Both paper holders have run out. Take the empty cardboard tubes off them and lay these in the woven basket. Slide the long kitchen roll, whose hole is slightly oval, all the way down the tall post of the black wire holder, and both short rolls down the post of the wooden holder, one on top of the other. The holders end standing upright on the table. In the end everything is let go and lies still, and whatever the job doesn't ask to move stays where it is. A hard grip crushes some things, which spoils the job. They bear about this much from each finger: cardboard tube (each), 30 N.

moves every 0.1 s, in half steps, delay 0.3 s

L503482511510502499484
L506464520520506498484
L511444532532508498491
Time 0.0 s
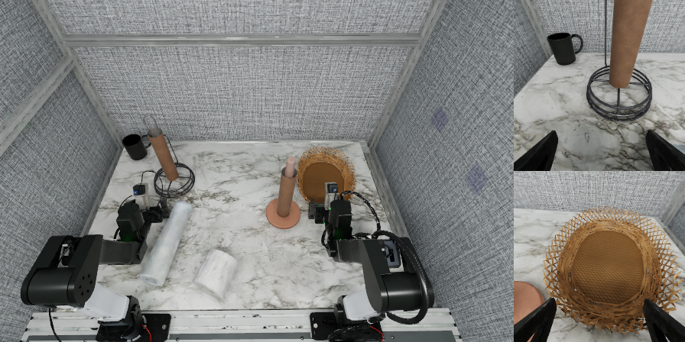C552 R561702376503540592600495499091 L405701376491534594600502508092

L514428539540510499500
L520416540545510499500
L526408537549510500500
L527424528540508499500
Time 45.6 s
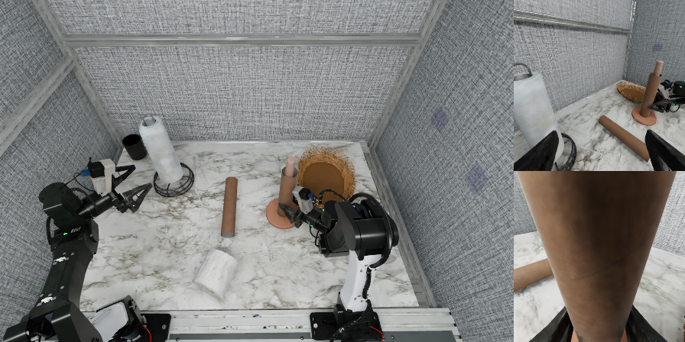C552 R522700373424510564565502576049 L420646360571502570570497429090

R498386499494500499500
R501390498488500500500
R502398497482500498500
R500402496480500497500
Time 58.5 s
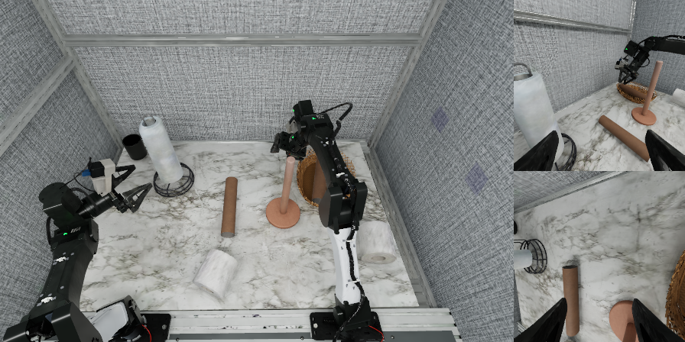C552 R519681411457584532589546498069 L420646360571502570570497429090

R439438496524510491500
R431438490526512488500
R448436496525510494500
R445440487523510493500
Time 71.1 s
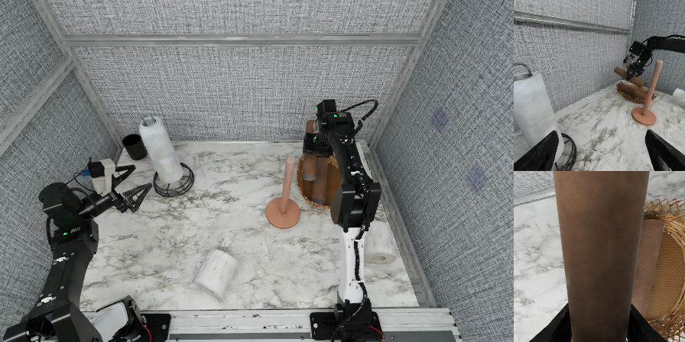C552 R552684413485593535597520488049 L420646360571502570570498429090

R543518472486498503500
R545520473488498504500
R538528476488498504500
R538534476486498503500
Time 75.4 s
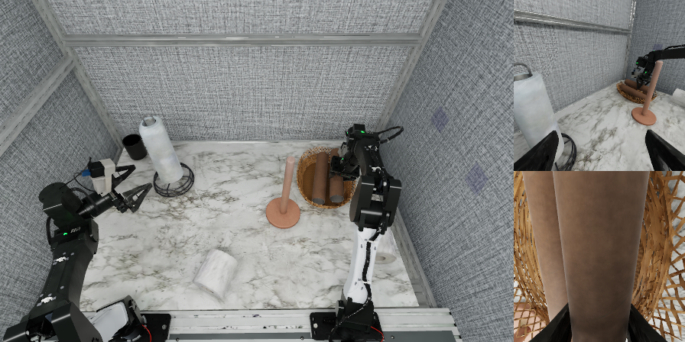C552 R576708403486597517597518481049 L420646360571502570570498429090

R504506493501502498500
R504504493
R505498496
R505494496
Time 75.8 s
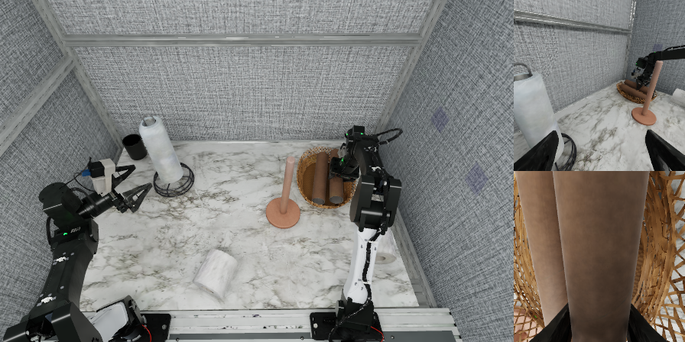C552 R576710402486597517597518481049 L420646360571502570570498429090

R504488498
R505488496
R503488495
R503490495
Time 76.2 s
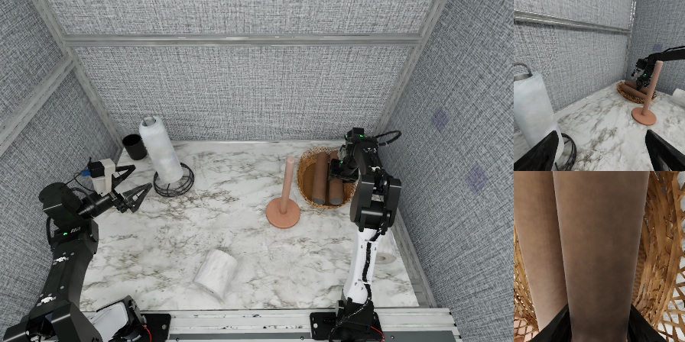C552 R576711402486597518597518481049 L420646360571502570570498429090

R504494498
R504498498
R502504497
R501504498
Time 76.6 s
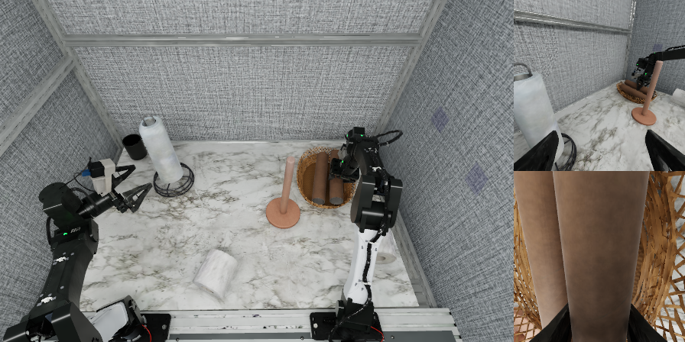C552 R577709402486597519597518481049 L420646360571502570570498429090

hold
hold
hold
R500500500499500502520
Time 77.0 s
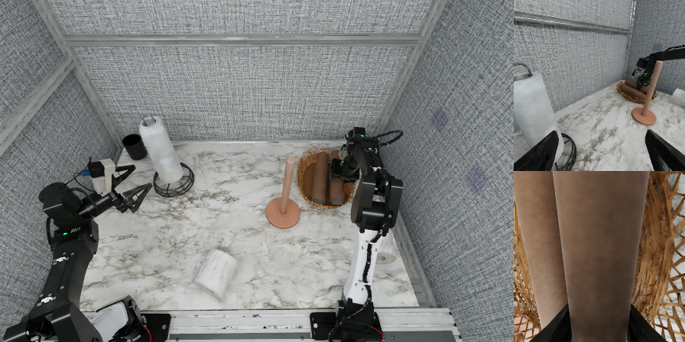C552 R577710402486597519597517481049 L420646360571502570570498429090

R500500500499500502520
R499498502499500502512
hold
hold
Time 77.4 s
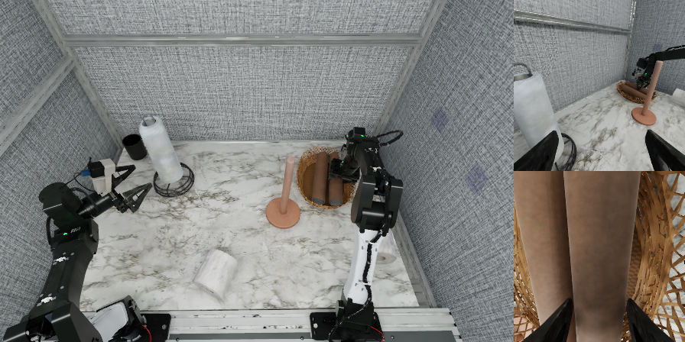C552 R577710402487597519597517481063 L420646360571502570570498429090

R498504499
R499482486494500501500
R502454478493498503500
R505424477494498501500
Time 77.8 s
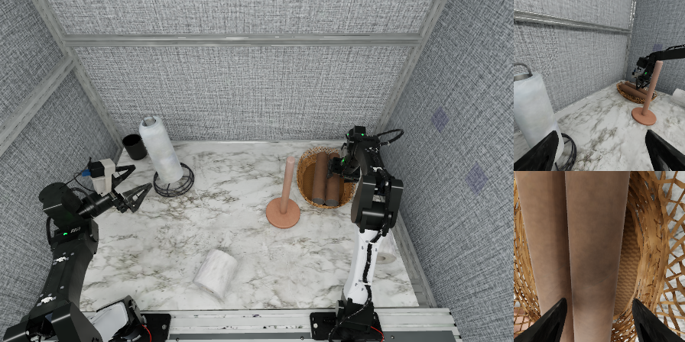C552 R577709402487597519597517481069 L420646360571502570570498429090

R506406475
R510420452492494498500
R514444424486490496500
R516468416483490494500
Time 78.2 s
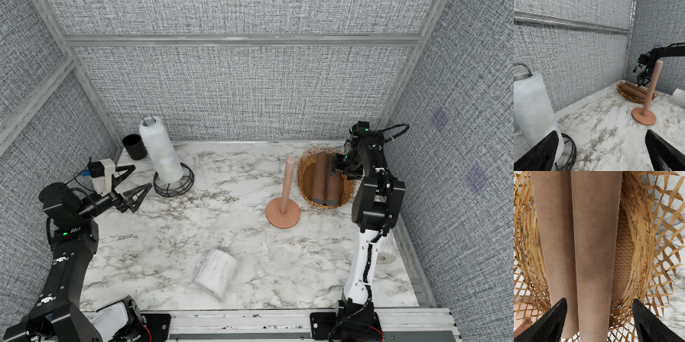C552 R579698402487597520596517480069 L420646360571502570570498429090

R519476408484490492500
R521478409485490491500
R522482403485488491500
R519484427489490491500
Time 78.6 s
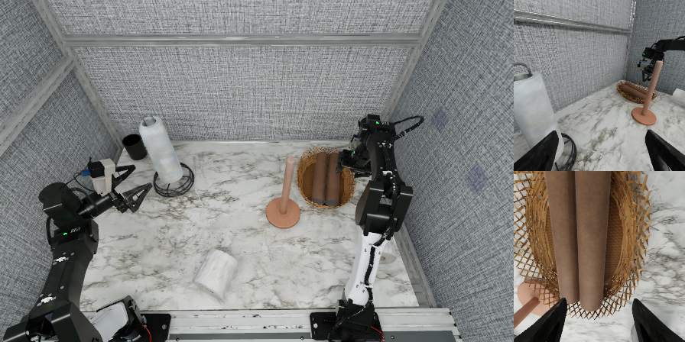C552 R581690392488598515597515481069 L420646360571502570570498429090

R518486424489490491500
R519490420488490493500
R521490405486490492500
R519490423488490493500
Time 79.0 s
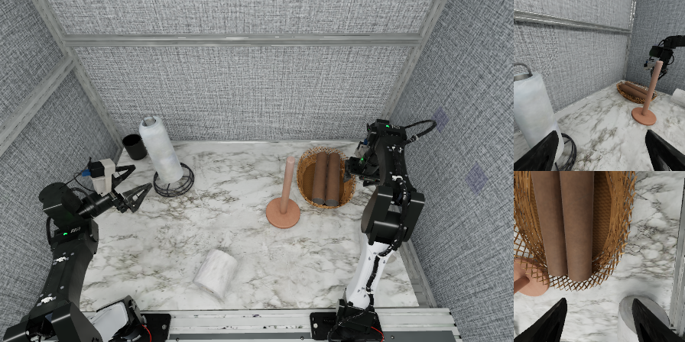C552 R585687380491599510598511483069 L420646360571502570570498429090

R518488422489490491500
R517492419488488493500
R518498403484488492500
R517496423488490493500
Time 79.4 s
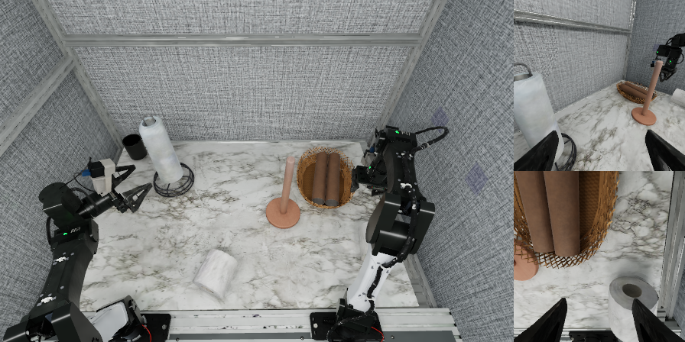C552 R588684369494600505598507484069 L420646360571502570570498429090

R521500424488488493500
R522508427487488494500
R524514423484490495500
R522512434486490496500
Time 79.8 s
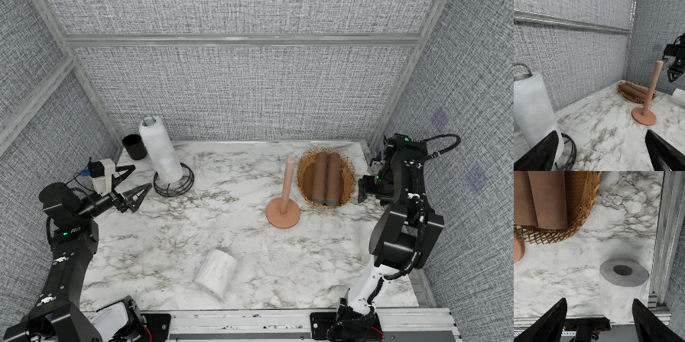C552 R590683358496600501599504486069 L420646360571502570570498429090

R513508452490490496500
R510512461489490498500
R508516465489492498500
R508520468488494500500
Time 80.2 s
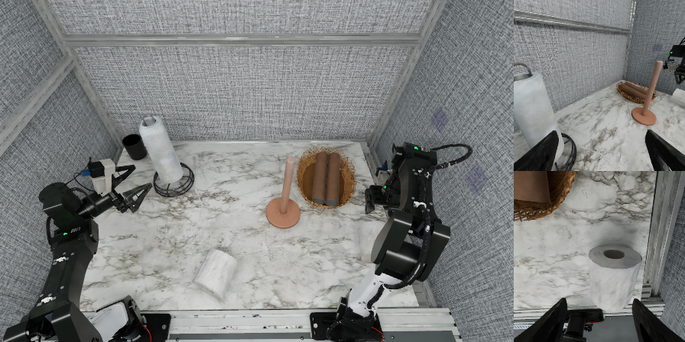C552 R594684349497600497599502488069 L420646360571502570570498429090

R507518469491494499500
R507516474493494500500
R506514475494494499500
R507514476494496499500
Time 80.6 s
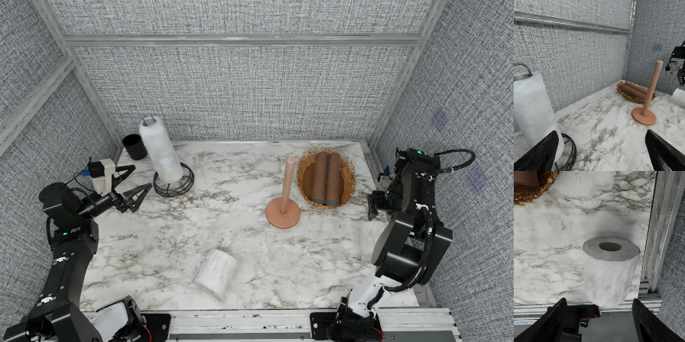C552 R596686345497600493599502489069 L420646360571502570570498429090

R506514478494496499500
R506510483496496500500
R503508488497496498500
R499506490497494498500
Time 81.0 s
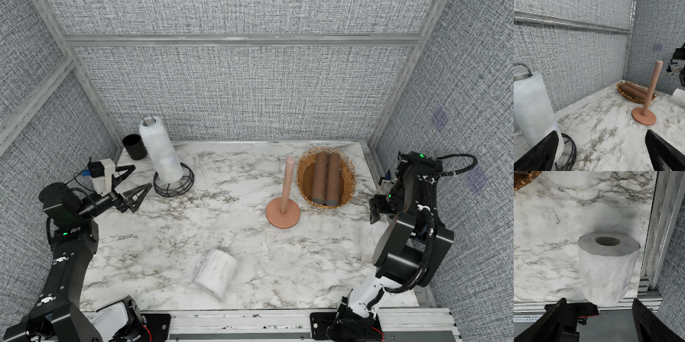C552 R597687342497600491599502489069 L420646360571502570570498429090

R499506490497494498500
R499506490497494498500
R496506491
R497504493
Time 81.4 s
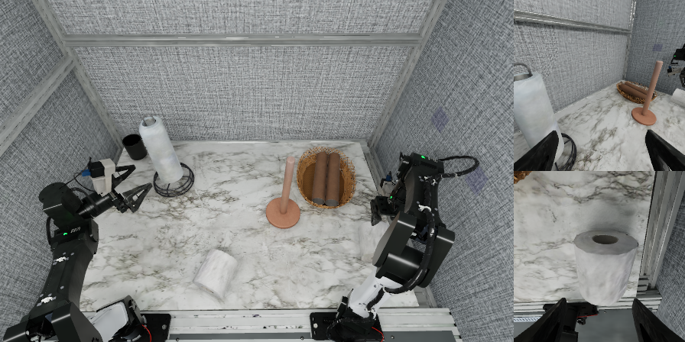C552 R598688342497600490599501489069 L420646360571502570570498429090

R498502496
hold
hold
hold
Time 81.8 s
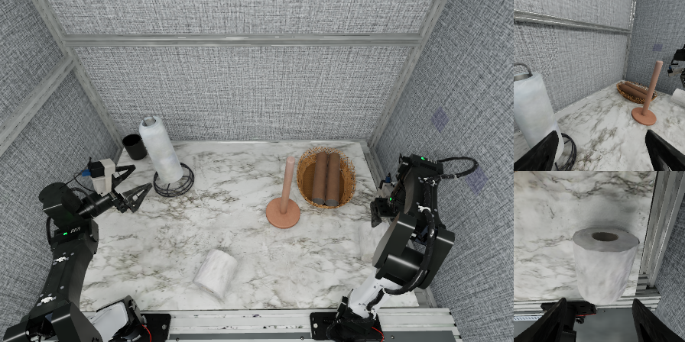C552 R598688340498599489600501490069 L420646360571502570570498429090

hold
R504522498502504501522
R510542492503508499522
R510556487503510499511
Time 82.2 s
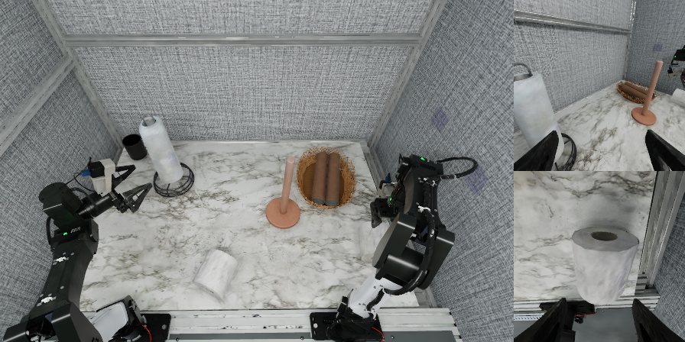C552 R598689340499599489600500491069 L420646360571502570570498429090

R514552492503510499500
R514536499506508499500
R513530506507506497500
R509528505506504499500
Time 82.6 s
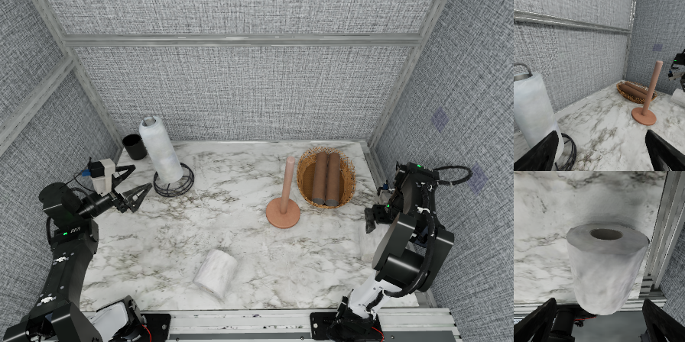C552 R597696337497599487599501489090 L420646360571502570570498429090

R507526504506504499500
R507516504504504498500
R507514504
R506514501
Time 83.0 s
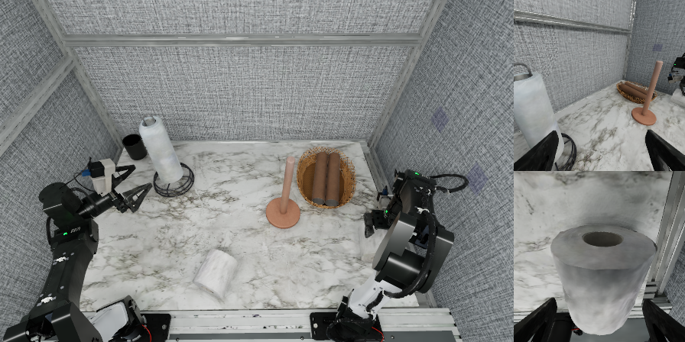C552 R598701337498599488599501488090 L420646360571502570570498429090

R503516499502504501500
R502518497
R501516498
R501512498
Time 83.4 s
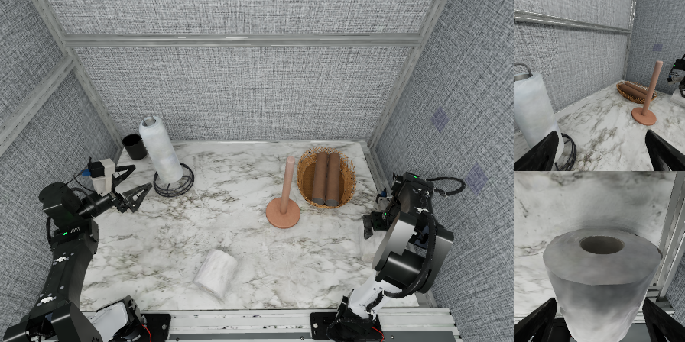C552 R598704337499599489599500488090 L420646360571502570570498429090

R501510498
R501508498
R501508498
R499506497
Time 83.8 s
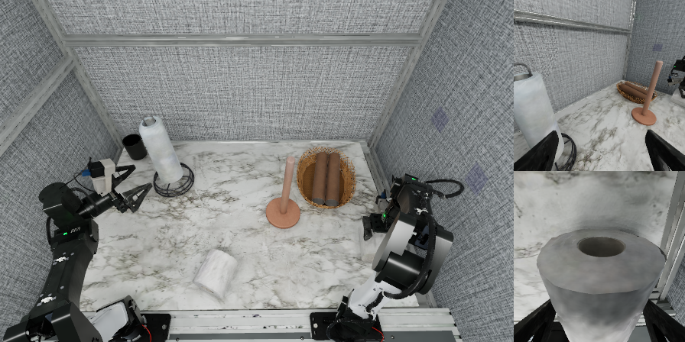C552 R599705337499599490599499488090 L420646360571502570570498429090

R499506497
R499506497
R498504499
R498504499
R497504501
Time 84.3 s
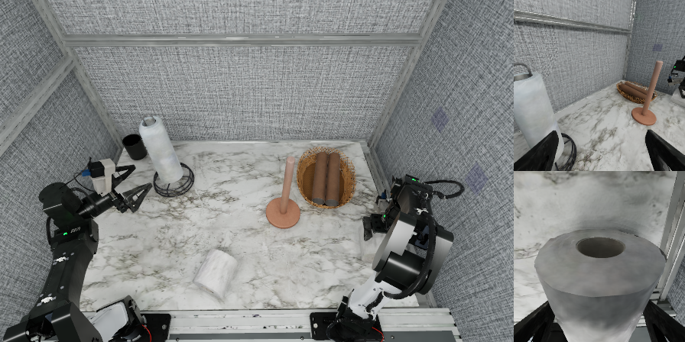C552 R599705336499600490599499487090 L420646360571502570570498429090

R497504501
R497504501
hold
hold
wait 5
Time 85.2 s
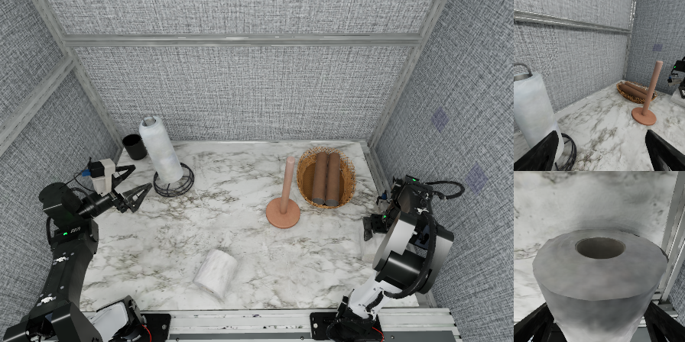C552 R599705336499599490599500487090 L420646360571502570570498429090

hold
R498498499499500502491
R500498500499500502491
R498498499499500502483
R498498499500500500485
R498498499500500500491
R498498499500500500491
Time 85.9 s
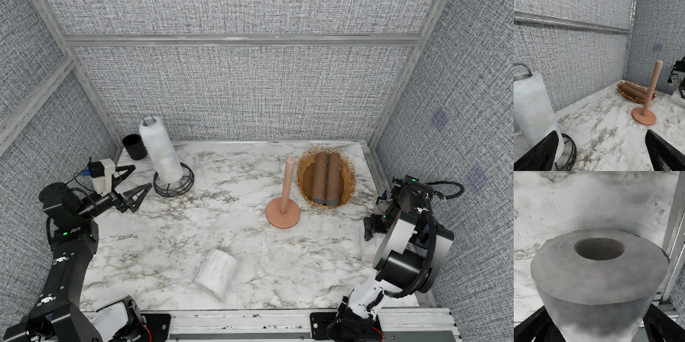C552 R599706336498599489599500486086 L420646360571502570570498429090

R500498500500500500491
R500498500
R498476496497500501490
R495454492496500502490
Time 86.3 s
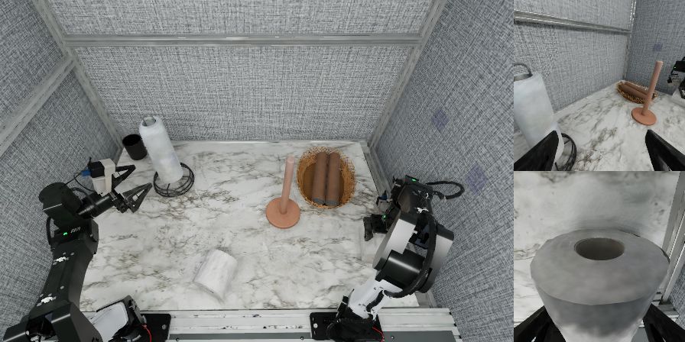C552 R599706336498599489599500486086 L420646360571502570570498429090

R498436496
R505428503502500497490
R504446500
R503468495
R502480492
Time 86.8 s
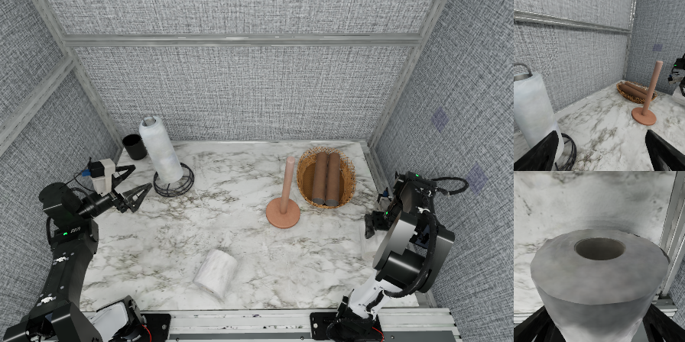C552 R598699337496599489599502486086 L420646360571502570570498429090

R505484496
R507484500501498494490
R509484501502498492490
R509484501504498493490
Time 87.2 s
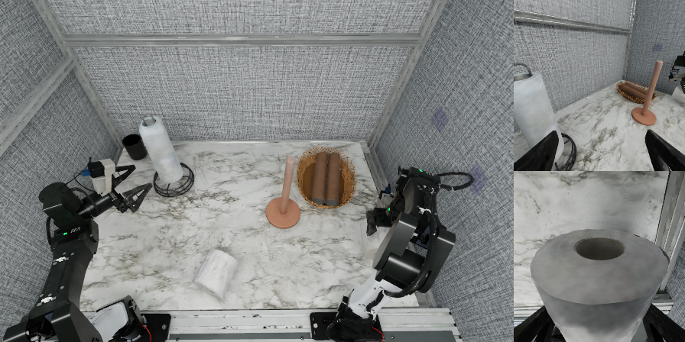C552 R598697336495599488599503486085 L420646360571502570570498429090

R509488501502498492490
R507490500501498494490
R506494501
R503498499
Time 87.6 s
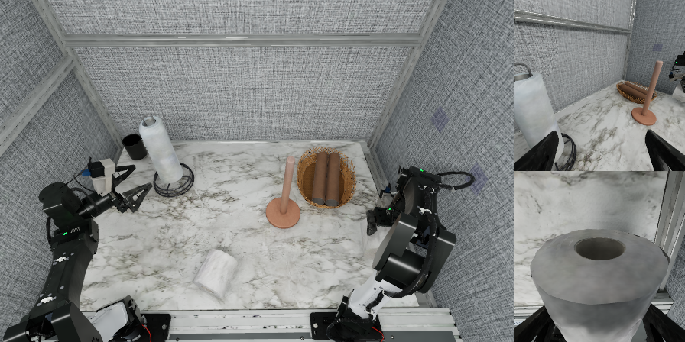C552 R598696337495599488599503486085 L420646360571502570570498429090

hold
hold
hold
hold
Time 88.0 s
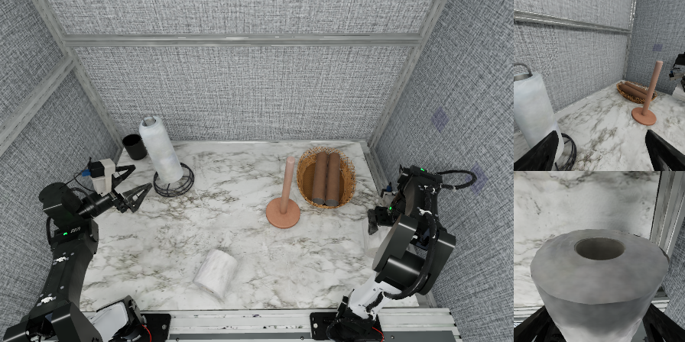C552 R599695337497599489599501486085 L420646360571502570570498429090

R487482510510502499490
R472464518519504495490
R454438533531506491490
R443422543540506489490
R436416550546508491490
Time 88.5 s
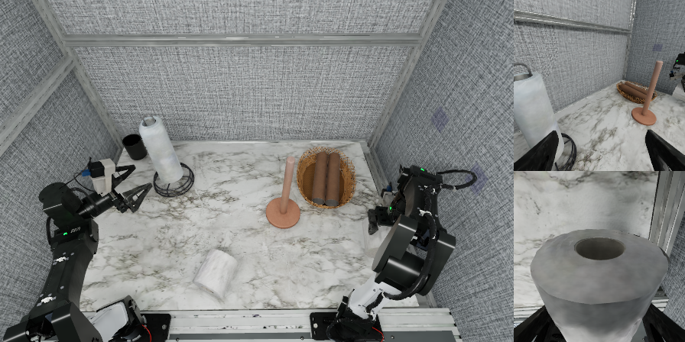C552 R598694337499600491599500486085 L420646360571502570570498429090

R436410554550508491490
R437408557552508492490
R438406558555510491490
R443404561556510492490
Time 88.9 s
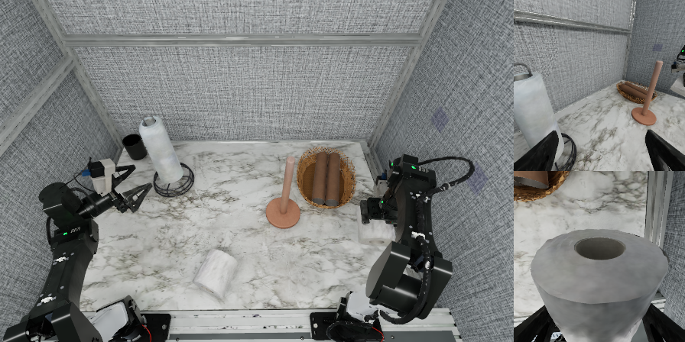C552 R589681341507599509599494487085 L420646360571502570570498429090

R448402565559510492490
R454396568560512490490
R456392572563512489490
R455386573566512489490
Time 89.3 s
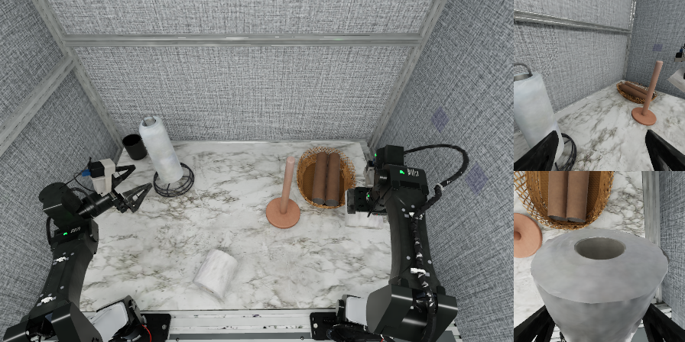C552 R577667346511594532599494486085 L420646360571502570570498429090

R457382574567514490490
R455374573571514492490
R453368572572514493490
R448364569575514497490
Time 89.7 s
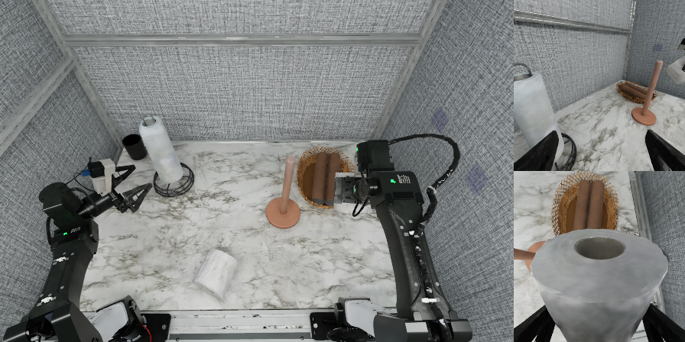C552 R567653351515583554599491486085 L420646360571502570570498429090

R446360565577514498490
R441360562579516502490
R438358558581518503490
R434372553576520507490
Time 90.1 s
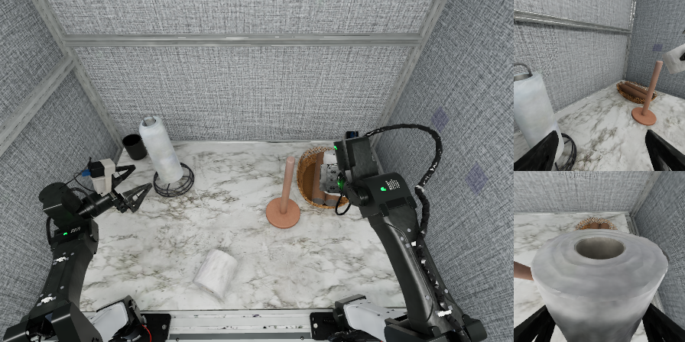C552 R555638357518563576598489486085 L420646360571502570570498429090

R434388551570520508490
R434410551562522510490
R429444546553520509490
R429468539544518508490
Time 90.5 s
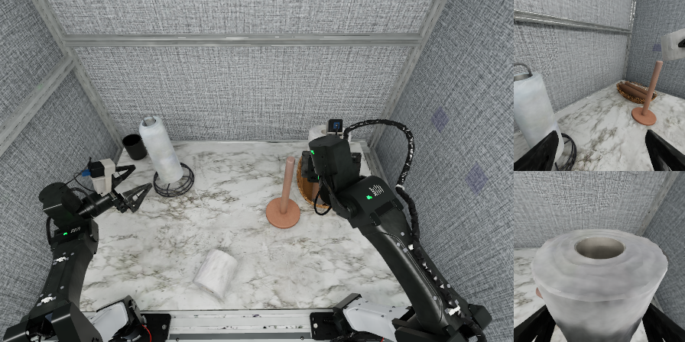C552 R542623362518538591598491484085 L420646360571502570570498429090

R434484530535516508490
R447482526531514510490
R461486521527514510490
R473494517523512509490
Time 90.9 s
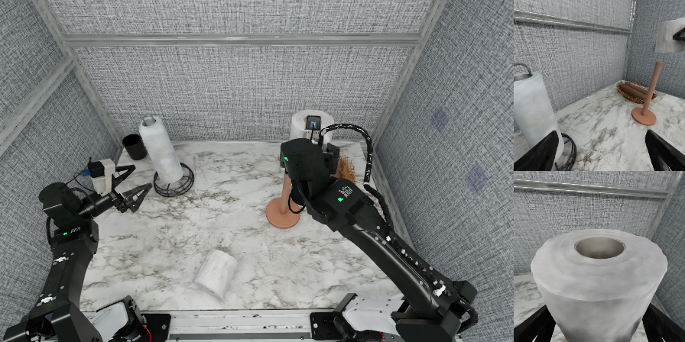C552 R532620365521523595598493480085 L420646360571502570570498429090

R477502514516510508490
R477504514514506508490
R477506514512506507490
R477508514512504507490
